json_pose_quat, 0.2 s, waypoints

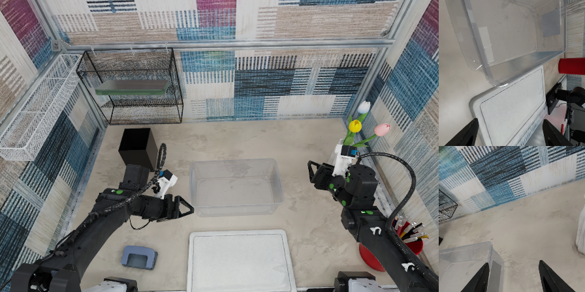R 349 -275 191, 92 22 -32, 7 -91 -40, 53. L 230 148 136, 15 -73 -67, -20 -69 70, 67. Camera -117 30 872, 63 0 -77, -2 -100 -2
{"right": {"position": [0.349, -0.275, 0.191], "rotation": [0.192, -0.809, 0.085, -0.549], "gripper": 0.053}, "left": {"position": [0.230, 0.148, 0.136], "rotation": [0.391, 0.912, -0.061, 0.111], "gripper": 0.067}}

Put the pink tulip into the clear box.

{"right": {"position": [0.360, -0.315, 0.220], "rotation": [0.115, -0.737, 0.158, -0.647], "gripper": 0.048}, "left": {"position": [0.198, 0.150, 0.111], "rotation": [0.345, 0.936, -0.025, 0.066], "gripper": 0.064}}
